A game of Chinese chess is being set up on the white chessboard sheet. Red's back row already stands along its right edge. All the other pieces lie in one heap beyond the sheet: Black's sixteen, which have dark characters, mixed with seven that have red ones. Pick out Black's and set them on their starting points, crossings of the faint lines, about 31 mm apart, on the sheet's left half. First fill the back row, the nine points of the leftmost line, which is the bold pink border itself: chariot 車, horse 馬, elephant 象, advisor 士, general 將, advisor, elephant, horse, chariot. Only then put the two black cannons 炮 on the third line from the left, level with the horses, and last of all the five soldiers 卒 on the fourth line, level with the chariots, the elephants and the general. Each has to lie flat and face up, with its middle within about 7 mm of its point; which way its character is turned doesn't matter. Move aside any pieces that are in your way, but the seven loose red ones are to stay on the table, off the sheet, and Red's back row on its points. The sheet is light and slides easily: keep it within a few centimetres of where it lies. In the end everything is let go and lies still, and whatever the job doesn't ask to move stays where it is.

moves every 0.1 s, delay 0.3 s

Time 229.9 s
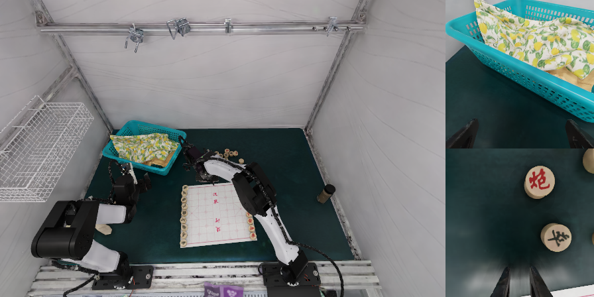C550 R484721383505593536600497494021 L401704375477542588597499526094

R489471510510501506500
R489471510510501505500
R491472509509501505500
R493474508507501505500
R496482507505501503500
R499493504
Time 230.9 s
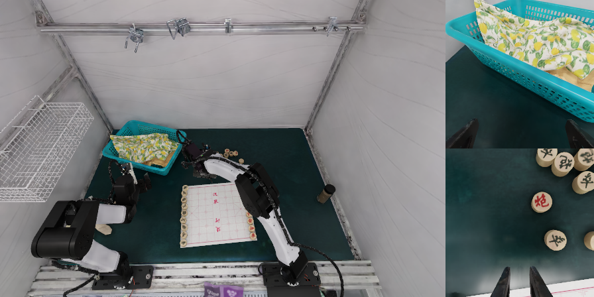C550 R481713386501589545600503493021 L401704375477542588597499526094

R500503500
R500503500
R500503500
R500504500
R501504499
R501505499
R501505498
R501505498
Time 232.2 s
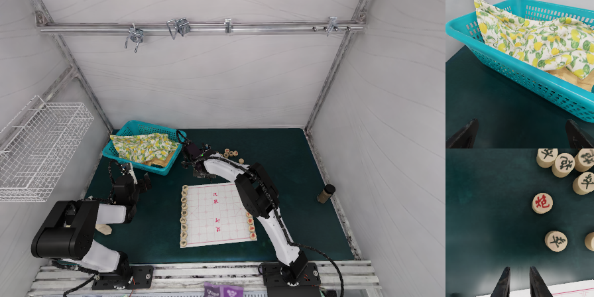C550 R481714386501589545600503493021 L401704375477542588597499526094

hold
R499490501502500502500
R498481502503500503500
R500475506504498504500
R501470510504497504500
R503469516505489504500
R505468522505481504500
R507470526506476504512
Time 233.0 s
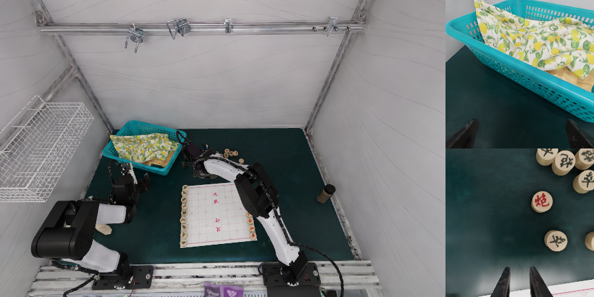C550 R482714386501590544600502493021 L401704375477542588597499526094

R505473526507472504512
R503478523506469503507
R500479522506468503500
R499479523507467504500
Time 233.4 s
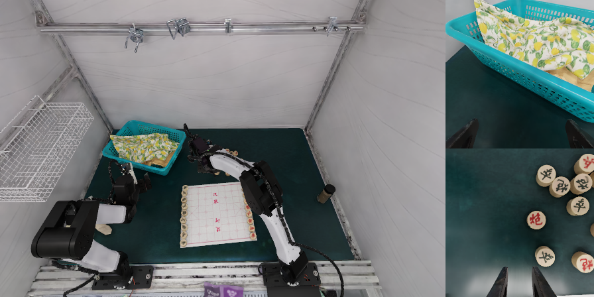C550 R485711392495589545600502507029 L401704375477542588597499526094

R498479523508467504500
R497481524508467504500
R497482525508467504500
R496486525507466504500
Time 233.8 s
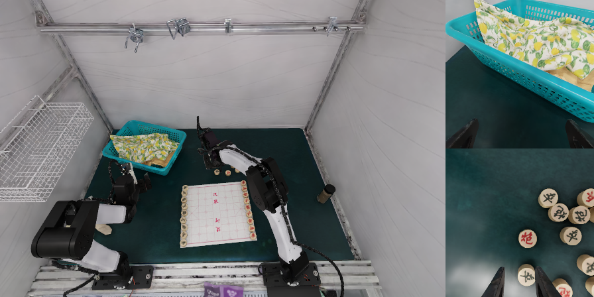C550 R490711398484589542594501533032 L401704375477542588597499526094

R498495522506466503500
R501502518504466501500
R502504514502466501500
R501504513502466501500
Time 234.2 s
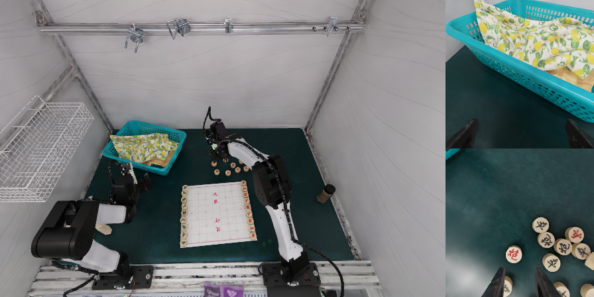C550 R492706408470586542580499560032 L401704375477542588597499526094

R502503512502466501500
R502506507501470501500
R502508503500475501500
R501509498499479502500
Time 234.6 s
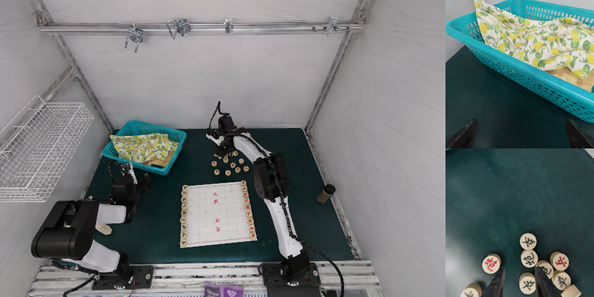C550 R495708414462585536563495578032 L401704375477542588597499526094

R499507496498484502500
R498506494497489503500
R497506494497492503500
R497507493497494503500
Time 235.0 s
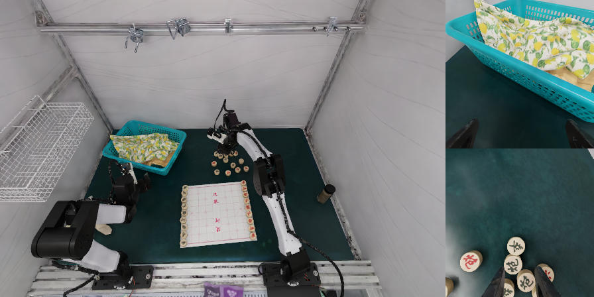C550 R497711419457586529545492589032 L401704375477542588597499526094

R497507495497496504500
R498508496497497504500
R498506497497497504500
R498506497497497504500
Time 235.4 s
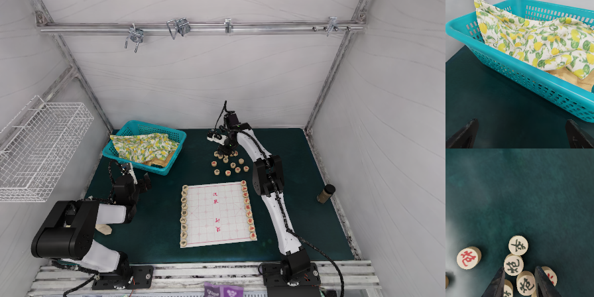C550 R497713418457586525539493592032 L401704375477542588597499526094

R497503497498497504500
R497499497498498504500
R496497497499498504500
R496497497499498504500
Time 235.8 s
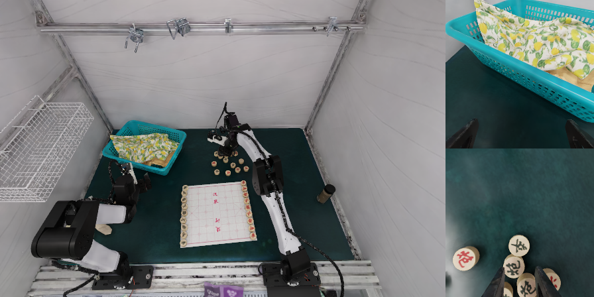C550 R497716418457587524539494592032 L401704375477542588597499526094

R497498497499498504500
R498498498499499503500
hold
R499497500
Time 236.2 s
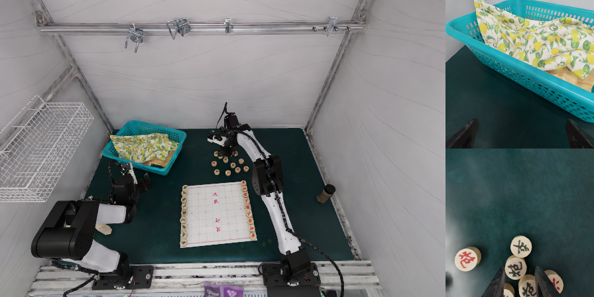C550 R497715417454586523538496593032 L401704375477542588597499526094

R499497501
R500497501
R499496501
R500497502
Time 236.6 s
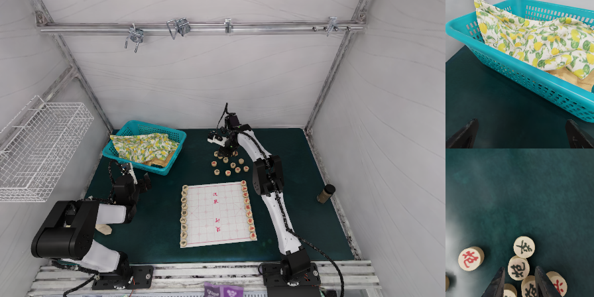C550 R497716417453586521537498593032 L401704375477542588597499526094

R500497501
R500497501
R499487502503500500500
R499475504505500501500
R498464505507500502500
R498454506509500503500
R498458505508500502500
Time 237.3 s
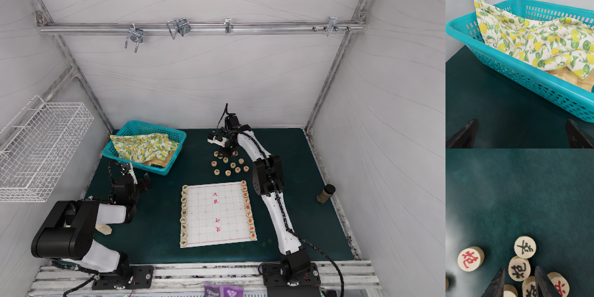C550 R497716416453586521537498593032 L401704375477542588597499526094

R498468504507500502500
R498490501502500500500
R498504500499500499500
R498509499498499499500
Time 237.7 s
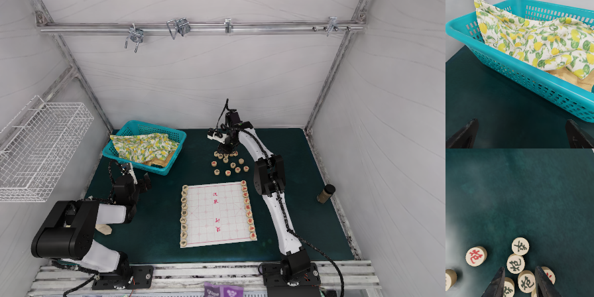C550 R496709418452584525537494593032 L401704375477542588597499526094

R498512499497499499500
R499520496495499498500
R499525494494500498500
R500524493495500498500
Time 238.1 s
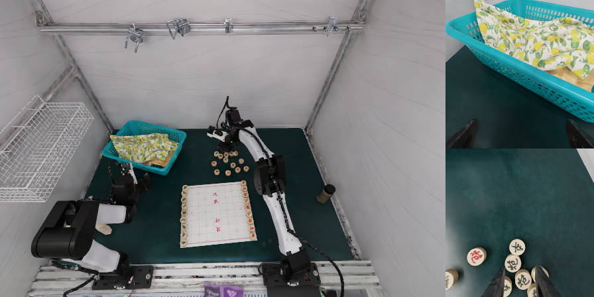C550 R496706419451583527537492592032 L401704375477542588597499526094

R500522494495500498500
R499520496496500498500
R498516499
R498515499
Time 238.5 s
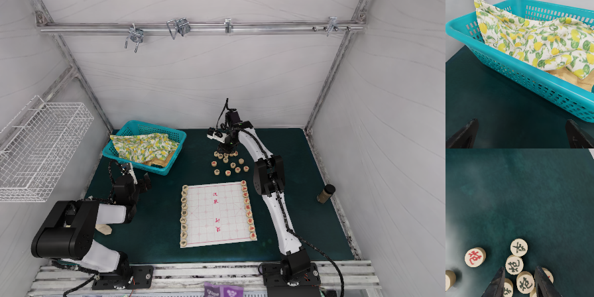C550 R496711417452584524537495593032 L401704375477542588597499526094

R498515499
R499515499
R499515499
R499515498
R499513498
R500509499
R501504500
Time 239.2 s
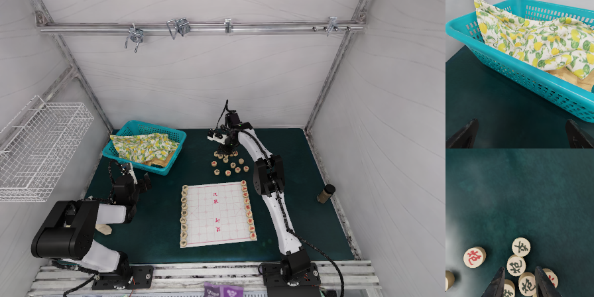C550 R496712417452585523537495593032 L401704375477542588597499526094

hold
hold
hold
R501503500499500499500
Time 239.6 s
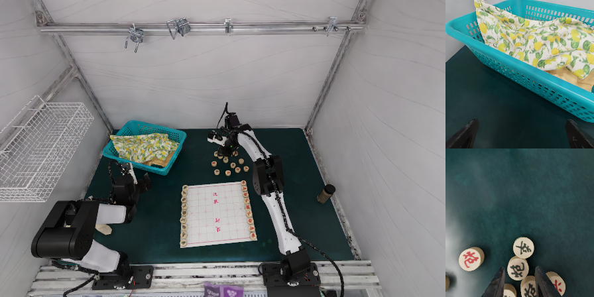C550 R496715417453585522537497593032 L401704375477542588597499526094

R501507500
R501510499498500498500
R501512498497500498500
R501510498497500498500
R501507497
R501502496
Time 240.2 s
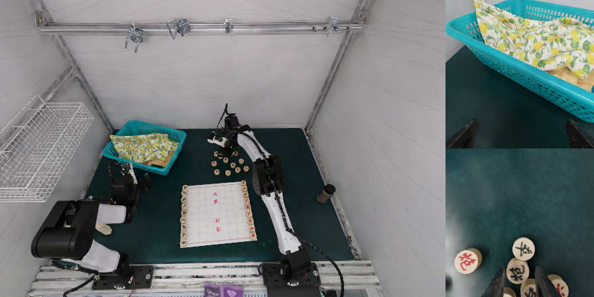C550 R496718417453586521537497593032 L401704375477542588597499526094

R501499497
R501499497
R501499497
R501499497
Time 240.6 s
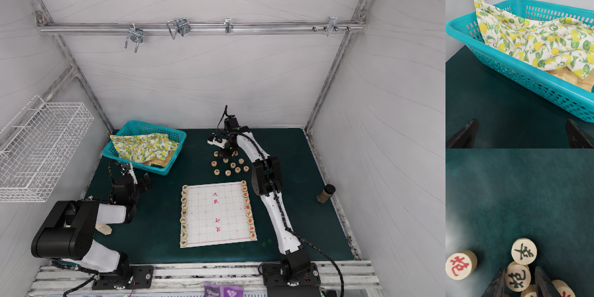C550 R496720417454586520537499593032 L401704375477542588597499526094

R501499497
R501499497
R500498498
R500498499500500500488
R499497500500500500488
R499497500501500500493
R499497501501500500495
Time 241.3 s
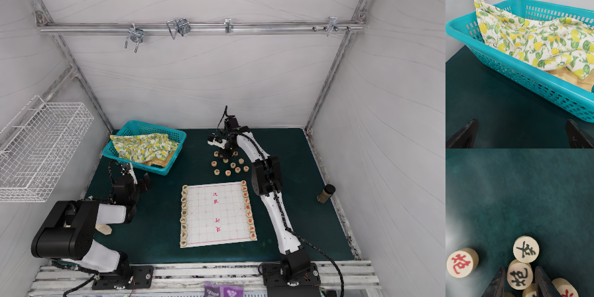C550 R497721416454587519537499593030 L401704375477542588597499526094

R499498501501500500495
R499498501501500501495
R502489499502500501505
R505481496504500502500
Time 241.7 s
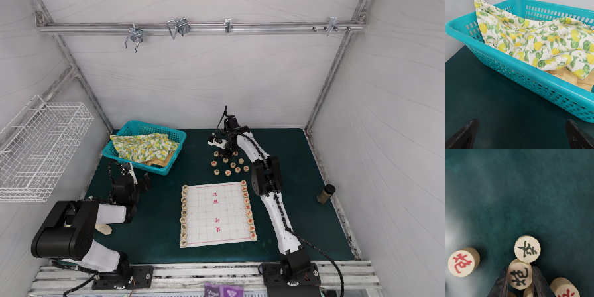C550 R497721416455587518537500593025 L401704375477542588597499526094

R505468497506500503500
R504455501508500503500
R496450504510500504500
R492451500509500504500
R487460486506500503500
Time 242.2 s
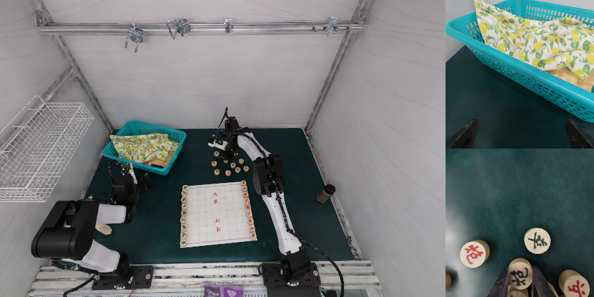C550 R498719413455588518537500593025 L401704375477542588597499526094

R481468475504501503500
R481475476503501502500
R479476477505502503500
R480476479506503504500
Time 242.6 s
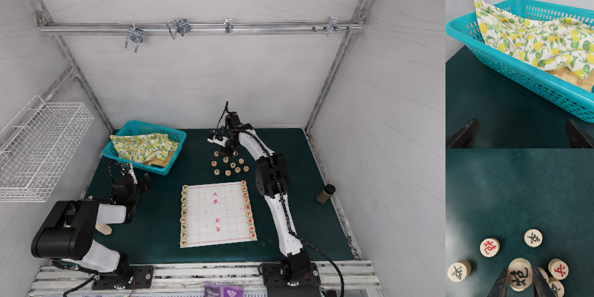C550 R496710410453586521537497593025 L401704375477542588597499526094

R481479474505504504500
R477478473506504504500
R475479474506504504500
R476481474506504504500
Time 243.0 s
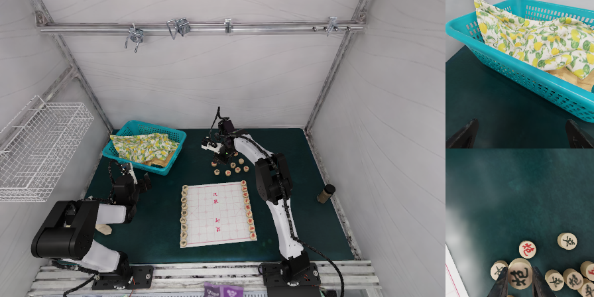C550 R490708398454587519536499593025 L401704375477542588597499526094

R477484474506504505500
R478487473505505505500
R478487474505505505500
R477489475505505505500
